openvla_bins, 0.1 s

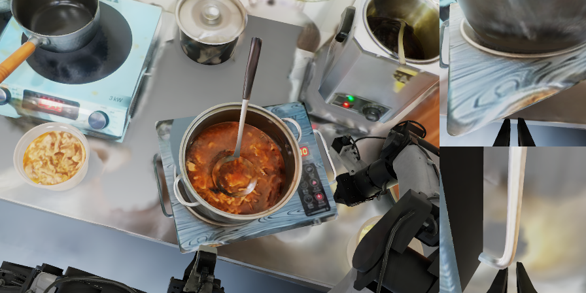R 276 114 904, -30 40 87, 90 -18 39, 11. L -41 228 814, 8 -63 77, 97 23 8, 10. Camera 872, 13 -39 -91

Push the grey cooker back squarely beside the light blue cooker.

128 128 128 128 128 128 28 128 128 128 128 128 128 25
